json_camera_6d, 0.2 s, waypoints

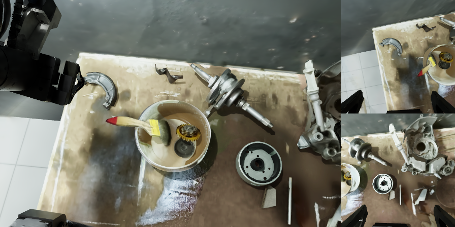R 301 32 402, 9 -9 99, 98 19 -7, 93. L -200 -65 464, 13 -6 99, 95 28 -11, 93. Camera 700, 0 -36 -93
{"right": {"position": [0.301, 0.032, 0.402], "rotation": [0.184, -0.977, -0.104, 0.979, 0.192, -0.072], "gripper": 0.093}, "left": {"position": [-0.200, -0.065, 0.464], "rotation": [0.268, -0.959, -0.096, 0.954, 0.277, -0.110], "gripper": 0.093}}

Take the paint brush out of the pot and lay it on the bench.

{"right": {"position": [0.301, 0.032, 0.402], "rotation": [0.184, -0.977, -0.104, 0.979, 0.192, -0.072], "gripper": 0.093}, "left": {"position": [-0.178, -0.055, 0.484], "rotation": [0.248, -0.960, -0.133, 0.962, 0.260, -0.087], "gripper": 0.093}}
